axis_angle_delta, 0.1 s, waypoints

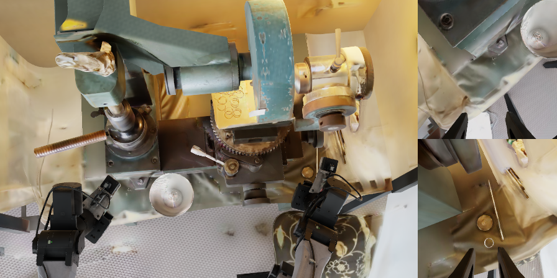R 239 -339 73, 61 -16 -78, -35 -93 -8, 28. L 222 188 145, 39 -18 -90, -66 -74 -14, 45. Camera 35 -55 1367, 26 -3 -97, -10 -99 0

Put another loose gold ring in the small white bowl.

right position: -0.3 0.4 -3.0; rotation: -0.39 0.20 -0.90 5.3; gripper: 2.7
left position: -3.3 5.5 1.3; rotation: -0.33 0.21 0.92 20.1
